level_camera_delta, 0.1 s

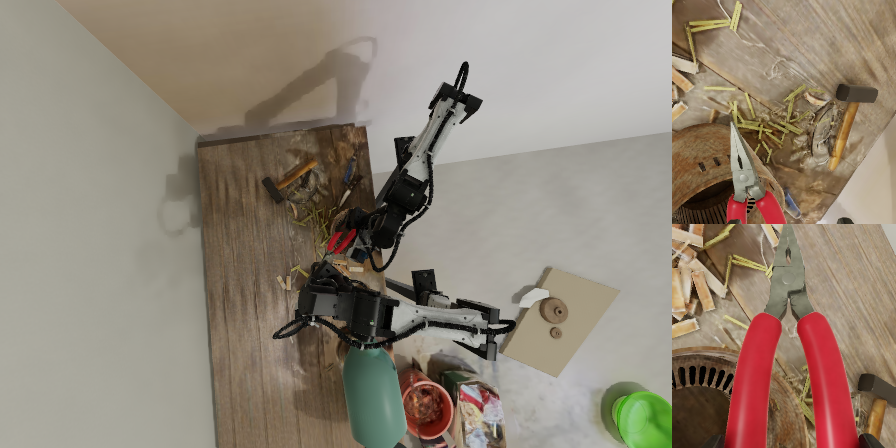R 29 755 78, -66 71 -23, -72 -52 45, 60. L -42 687 -27, -39 85 35, -65 -52 55, 43. Camera 960, 0 99 14, 100 0 0

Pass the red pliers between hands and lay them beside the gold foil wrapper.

R488474490490505509458 L500500500500500500501
